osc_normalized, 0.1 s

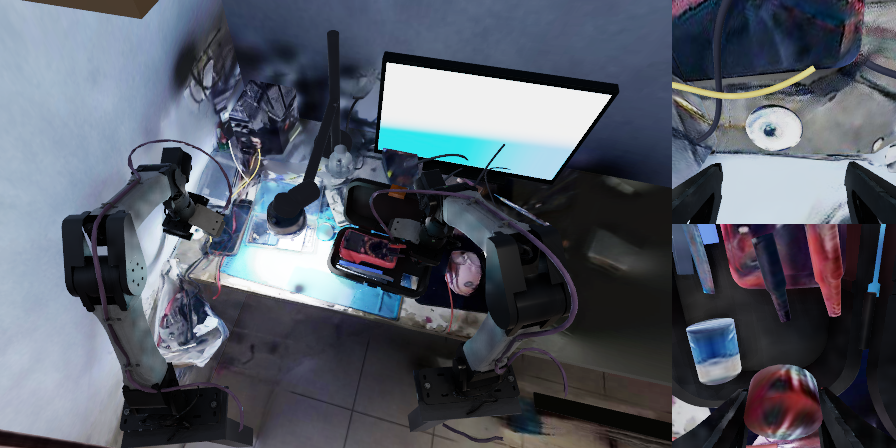R 285 -258 82, 3 7 -100, 91 -42 0, 35. L 425 303 75, 16 8 -98, -93 36 -12, 63. Camera -136 -35 937, 53 -3 -85, -8 -100 -2

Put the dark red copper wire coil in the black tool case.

[-0.001, -0.002, 0.000, -0.005, 0.003, -0.003, 0.65, 0.018, 0.008, -0.031, 0.000, 0.000, 0.000, -0.41]
